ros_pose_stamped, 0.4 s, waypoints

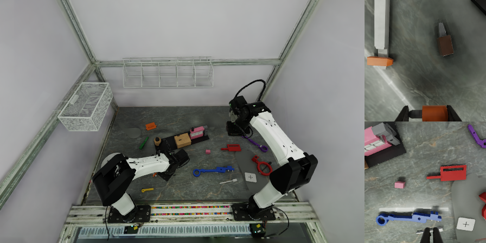R 326 -223 230, 23 -1 -97, -2 -100 1, 4. L 204 132 38, 25 17 -95, 82 -57 11, 41. Camera -114 58 871, 64 -2 -77, -2 -100 1
right_pose: {position: {x: 0.3259, y: -0.2227, z: 0.2302}, orientation: {x: 0.993, y: -0.008, z: 0.114, w: 0.004}}
right_gripper: {position: 0.0038}
left_pose: {position: {x: 0.2038, y: 0.1323, z: 0.0379}, orientation: {x: -0.872, y: -0.465, z: -0.151, w: 0.016}}
left_gripper: {position: 0.0407}

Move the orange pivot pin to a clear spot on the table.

right_pose: {position: {x: 0.3254, y: -0.2228, z: 0.2293}, orientation: {x: 0.993, y: -0.007, z: 0.118, w: 0.004}}
right_gripper: {position: 0.0039}
left_pose: {position: {x: 0.2423, y: 0.1227, z: 0.0481}, orientation: {x: -0.875, y: -0.359, z: -0.317, w: 0.072}}
left_gripper: {position: 0.0292}
